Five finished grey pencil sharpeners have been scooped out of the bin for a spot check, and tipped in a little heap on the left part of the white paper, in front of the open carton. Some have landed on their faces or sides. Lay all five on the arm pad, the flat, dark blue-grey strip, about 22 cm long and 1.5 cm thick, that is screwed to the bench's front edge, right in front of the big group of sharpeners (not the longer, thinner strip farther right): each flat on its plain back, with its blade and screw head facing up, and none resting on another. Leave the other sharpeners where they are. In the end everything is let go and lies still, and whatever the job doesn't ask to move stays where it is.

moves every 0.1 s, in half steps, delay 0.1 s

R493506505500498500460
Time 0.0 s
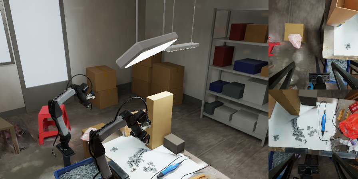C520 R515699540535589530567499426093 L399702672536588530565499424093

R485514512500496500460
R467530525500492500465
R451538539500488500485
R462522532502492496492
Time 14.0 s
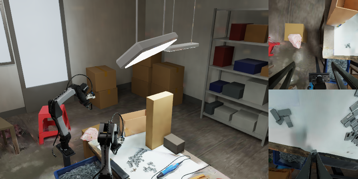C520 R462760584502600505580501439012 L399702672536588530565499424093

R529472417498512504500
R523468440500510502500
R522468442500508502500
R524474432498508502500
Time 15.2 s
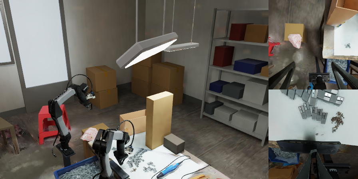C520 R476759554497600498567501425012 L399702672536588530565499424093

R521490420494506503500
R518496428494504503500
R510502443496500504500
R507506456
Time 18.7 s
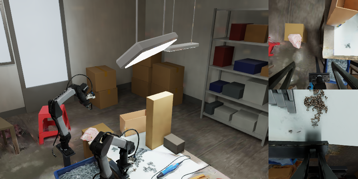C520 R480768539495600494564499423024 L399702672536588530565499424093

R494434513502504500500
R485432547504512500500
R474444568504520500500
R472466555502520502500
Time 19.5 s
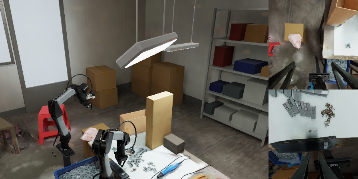C520 R475759551497600493555496417024 L399702672536588530565499424093

R478488574506532499500
R475490578506534499500
R469492595506534497500
R475492578506528499500
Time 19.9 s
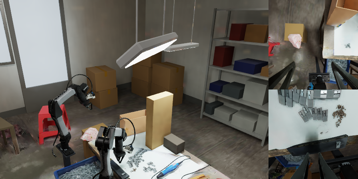C520 R472759562498600493544495410024 L399702672536588530565499424093

R477492578504530498500
R475492580504532498500
R470494593502532496500
R472496567502526498500
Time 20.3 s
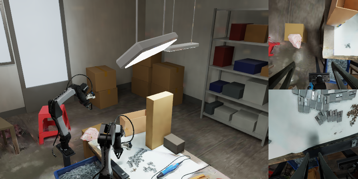C520 R468759575500600495532495405024 L399702672536588530565499424093

R475494566500528498500
R474494568498530498500
R469494585498532498500
R465498585498532498500
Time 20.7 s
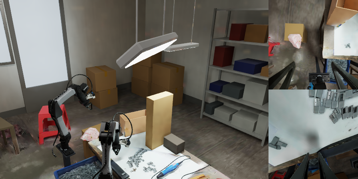C520 R465760587501600496520496402024 L399702672536588530565499424093

R463498576496532498500
R469496565494530499500
R469498565492532499500
R469498559492530499500
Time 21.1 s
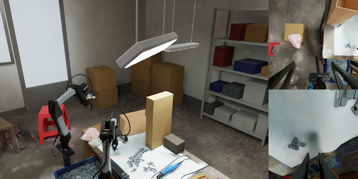C520 R460760602502600497506497400024 L399702672536588530565499424093

R473500547492526499500
R474500533490524499500
R477498524490520499500
R481498522490518499500
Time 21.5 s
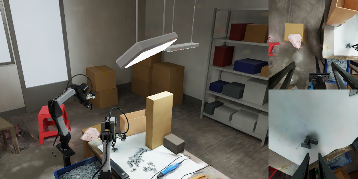C520 R457761613503600496494497400024 L399702672536588530565499424093

R485500510490514499500
R485502504490512501500
R486502500490510501500
R485502504490508501500
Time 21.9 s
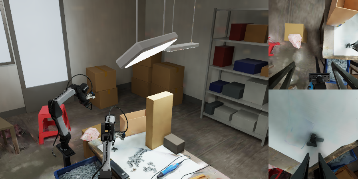C520 R455761617503600495488496401024 L399702672536588530565499424093

R485502504492506501500
R484504502492506501500
R484504500490506501500
R486502498492506501500
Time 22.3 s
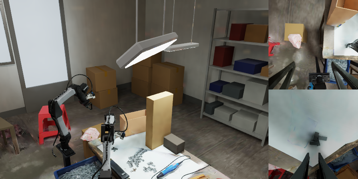C520 R455761620503600495484495401024 L399702672536588530565499424093

R489504493492504501500
R490504483490502501500
R492502485492500501500
R491502489494500501500
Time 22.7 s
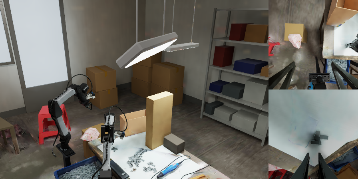C520 R454761621503600494482495402024 L399702672536588530565499424093

R491502491
R493502493
R494504495
R496502498
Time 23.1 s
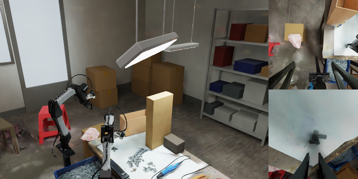C520 R453761620504600492483493402024 L399702672536588530565499424093

hold
hold
hold
hold
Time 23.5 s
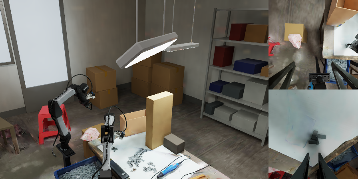C520 R453761620504600491483492402024 L399702672536588530565499424093

R498502502500500504516
R500504500501500508516
R502508500500502516508
R506512499501502524500
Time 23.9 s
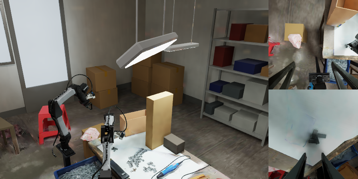C520 R452762619501600490483491402039 L399702672536588530565499424093

R512508503506502535500
R517508506510504541500
R515494512513504544500
R508478519519502542500
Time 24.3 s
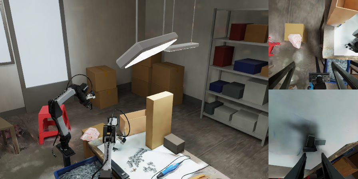C520 R454769617485598485481482403039 L399702672536588530565499424093

R502470520521500532500
R498472516517498524500
R498476516516498516500
R500482514515498508500
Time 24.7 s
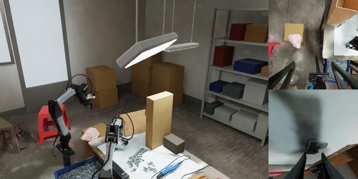C520 R455769617470595488481482403039 L399702672536588530565499424093

R501486512513498506500
R501488512514498504500
R503494512512498503500
R502498514512498503500
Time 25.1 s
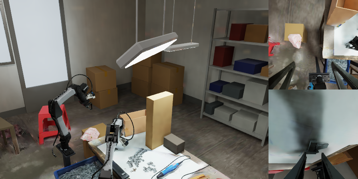C520 R455769617468594490481483403039 L399702672536588530565499424093

R505504513510498501500
R505510513510498501500
R505510513510498501500
R507504511510498499500
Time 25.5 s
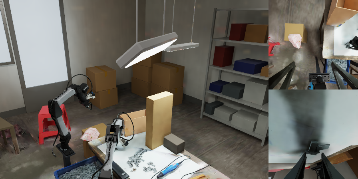C520 R455770618467594491481484403039 L399702672536588530565499424093

R507498509508498499500
R507498509508498499500
R507498509508498499500
R507498509508498499500
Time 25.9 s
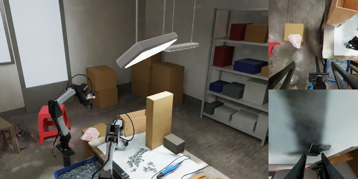C520 R455771618467594492481485403039 L399702672536588530565499424093

R507498509506498499500
R505498509
R503498506
hold
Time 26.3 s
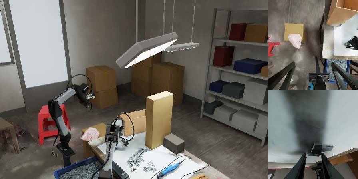C520 R455771619467594494483488402039 L399702672536588530565499424093

hold
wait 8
R500502498500500500495
R500508498500500500495
R500508500500500500494
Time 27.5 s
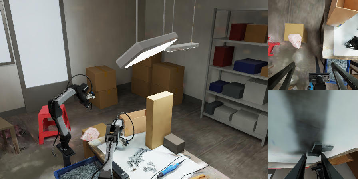C520 R455771619467594494483487402037 L399702672536588530565499424093

R500506502500500500494
R500506502502500500494
R502506504502500500494
R501508506502500500494
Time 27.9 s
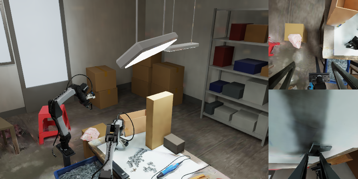C520 R455771618467594493483486402029 L399702672536588530565499424093

R501508508504500500494
R501506508504500500495
R501506508504500500495
R502506504502500500507
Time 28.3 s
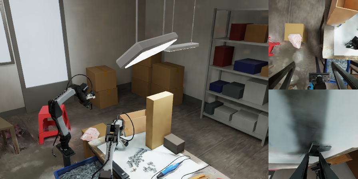C520 R455771618467594492483486402027 L399702672536588530565499424093

R502506504
R502506504
R502506504
R502506504
R500504504500500496500
R500500504501500494500
R502496504501500490500
R504492504502500486500
R506488505502500480500
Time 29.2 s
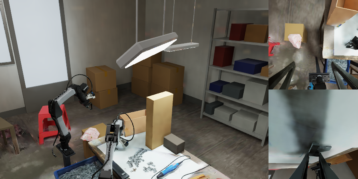C520 R455771618467594492483486402027 L399702672536588530565499424093

R506482505503500474500
R506476505503500470500
R506468505503500468500
R506458505504500464500
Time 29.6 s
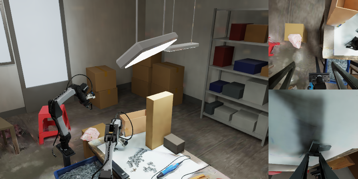C520 R455771618475597492483488402027 L399702672536588530565499424093

R506448503504500460500
R506438501505500456500
R505428490503500454500
R504424478501498454500
